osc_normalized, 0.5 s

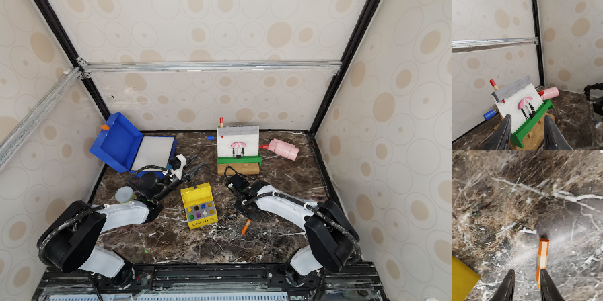R 224 -147 75, 20 -2 -98, -52 -85 -9, 28. L 335 42 277, 63 -76 18, -74 -65 -15, 35. Camera -127 -55 897, 64 -1 -77, -1 -100 0

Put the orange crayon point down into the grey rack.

[-0.054, -0.017, -0.037, -0.039, 0.011, -0.009, 0.40, 0.000, 0.000, 0.000, 0.000, 0.000, 0.000, 0.24]
